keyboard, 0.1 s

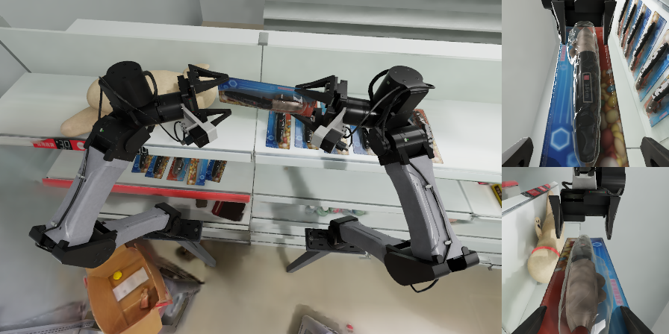R 107 342 370, -97 0 24, 0 -100 2, 61. L -56 343 383, 95 2 31, -1 100 -3, 91. Camera 842, 1 86 51, 100 -1 0

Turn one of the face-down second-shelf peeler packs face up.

R> a4 s3 q1 x40 L> w1
